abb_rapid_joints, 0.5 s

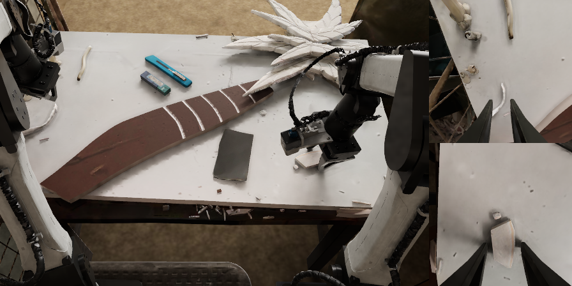R joints -6 107 64 -53 -11 -113, 298 -218 14, -7 20 -98, 96 29 0, 53. L joints 21 120 97 -58 4 33, 409 372 56, 16 -1 -99, -20 -98 -2, 28. Camera -117 4 692, 54 0 -84, 2 -100 2
T_ROB_R: MoveAbsJ [-5.9,106.9,64.3,-52.5,-11.1,-113.2], vmax, fine, tool0;
T_ROB_R: g_MoveTo 53.1;
T_ROB_L: MoveAbsJ [21.3,120.5,96.7,-58.1,3.7,33.4], vmax, fine, tool0;
T_ROB_L: g_MoveTo 27.8;

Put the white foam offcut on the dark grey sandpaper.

T_ROB_R: g_MoveTo 54.0;
T_ROB_L: MoveAbsJ [21.7,121.0,96.7,-61.2,3.5,34.7], vmax, fine, tool0;
T_ROB_L: g_MoveTo 28.3;
